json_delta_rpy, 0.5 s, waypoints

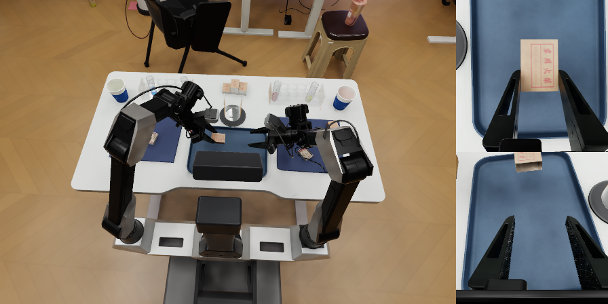R 307 -102 103, 14 90 -41, 99 -17 -3, 51. L 312 39 100, -5 -66 -75, -100 7 1, 36. Camera -177 -21 909, 47 1 -88, 2 -100 1

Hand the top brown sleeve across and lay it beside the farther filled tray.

{"right": {"position": {"x": 17.1, "y": -79.1, "z": -3.2}, "rotation": {"roll": -7.8, "pitch": 6.4, "yaw": -18.1}, "grip": 0.55}, "left": {"position": {"x": 6.8, "y": 80.7, "z": -7.3}, "rotation": {"roll": -0.4, "pitch": -0.2, "yaw": 18.9}, "grip": 0.37}}
